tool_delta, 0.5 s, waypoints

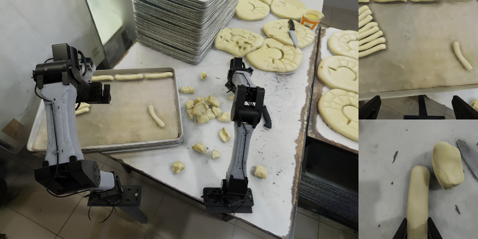R 340 849 725, 37 87 34, 68 0 -73, 25. L -288 574 448, 1 91 42, 100 -1 2, 95. Camera 867, 2 85 53, 100 -2 0

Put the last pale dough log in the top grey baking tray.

R506499489501499500497 L500500500
